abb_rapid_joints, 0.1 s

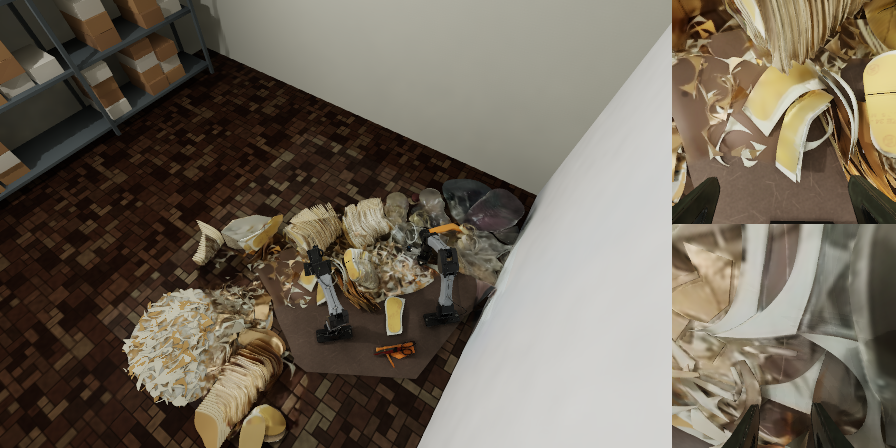R joints 0 122 87 -63 -5 -55, 362 -295 27, -14 8 -99, 80 -57 -16, 38. L joints 14 76 97 -83 6 12, 274 360 321, 48 1 -88, 1 -100 -1, 92. Camera -552 382 1973, 55 -8 -83, -15 -99 0
T_ROB_R: MoveAbsJ [0.1,122.3,87.1,-62.9,-4.6,-54.8], vmax, fine, tool0;
T_ROB_R: g_MoveTo 37.7;
T_ROB_L: MoveAbsJ [13.5,76.2,96.9,-82.7,5.6,11.6], vmax, fine, tool0;
T_ROB_L: g_MoveTo 92.1;

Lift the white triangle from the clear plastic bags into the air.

T_ROB_R: MoveAbsJ [0.0,121.5,87.7,-63.3,-4.5,-54.7], vmax, fine, tool0;
T_ROB_R: g_MoveTo 36.7;
T_ROB_L: g_MoveTo 92.2;
